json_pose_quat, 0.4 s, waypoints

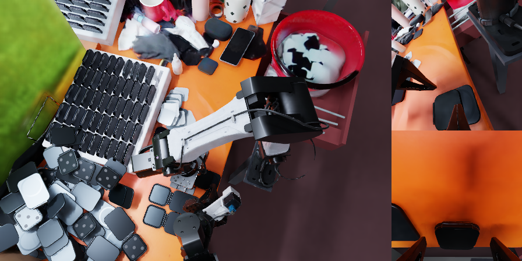R 181 -83 27, -26 1 -97, -1 -100 0, 78. L 123 -60 48, 5 -87 -49, -87 21 -45, 0. Camera 146 7 770, 11 -28 -96, -93 -36 0
{"right": {"position": [0.181, -0.083, 0.027], "rotation": [0.003, -0.991, 0.003, 0.131], "gripper": 0.078}, "left": {"position": [0.123, -0.060, 0.048], "rotation": [0.235, 0.444, -0.741, 0.445], "gripper": 0.000}}

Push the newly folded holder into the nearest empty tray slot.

{"right": {"position": [0.178, -0.083, 0.010], "rotation": [0.004, -0.991, 0.003, 0.130], "gripper": 0.079}, "left": {"position": [0.141, -0.030, 0.051], "rotation": [0.234, 0.454, -0.746, 0.427]}}
